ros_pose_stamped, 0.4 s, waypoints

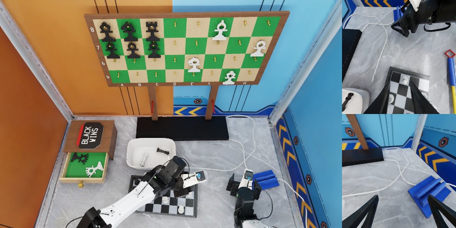R 371 -337 80, 87 -29 -39, -29 -96 6, 94. L 320 -91 141, 17 -63 -76, -98 -17 -8, 40. Camera 4 -18 1129, 57 1 -82, 1 -100 -1
right_pose: {position: {x: 0.3711, y: -0.3374, z: 0.0802}, orientation: {x: 0.827, y: -0.105, z: 0.541, w: 0.106}}
right_gripper: {position: 0.0942}
left_pose: {position: {x: 0.3203, y: -0.0912, z: 0.1411}, orientation: {x: 0.707, y: -0.616, z: 0.288, w: 0.193}}
left_gripper: {position: 0.0400}

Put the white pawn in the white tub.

right_pose: {position: {x: 0.3712, y: -0.3374, z: 0.0803}, orientation: {x: 0.827, y: -0.105, z: 0.541, w: 0.106}}
left_pose: {position: {x: 0.3136, y: -0.0908, z: 0.1260}, orientation: {x: 0.708, y: -0.622, z: 0.272, w: 0.193}}
left_gripper: {position: 0.0397}
